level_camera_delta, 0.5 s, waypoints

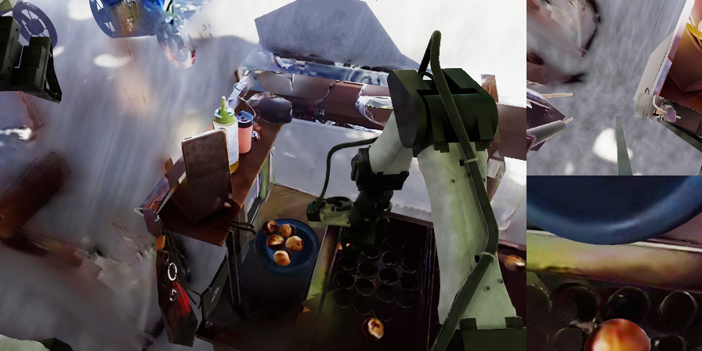R 171 735 527, -18 98 3, 24 1 97, 31. L -295 238 388, -2 88 47, 100 1 2, 92. Camera 542, -2 70 72, 100 3 0

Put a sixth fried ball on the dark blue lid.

R446481534510450518499 L500500500500500500500
